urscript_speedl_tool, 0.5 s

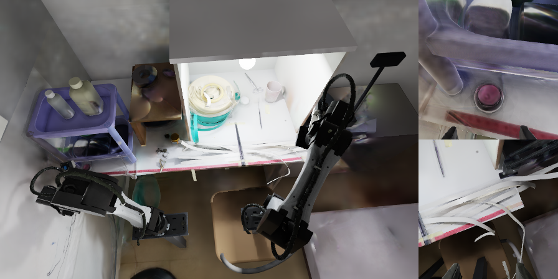R 315 686 377, 13 87 47, 96 0 -28, 48. L -536 896 337, -24 54 81, 96 -1 29, 53. Camera 938, -2 87 49, 100 2 0

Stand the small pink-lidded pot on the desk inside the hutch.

speedl(in_tool([0.000, 0.000, 0.000, 0.00, 0.00, 0.00]), a=5) # right
rq_move(122) # right
speedl(in_tool([-0.006, -0.002, 0.055, -0.01, 0.01, 0.01]), a=5) # left
rq_move(112) # left
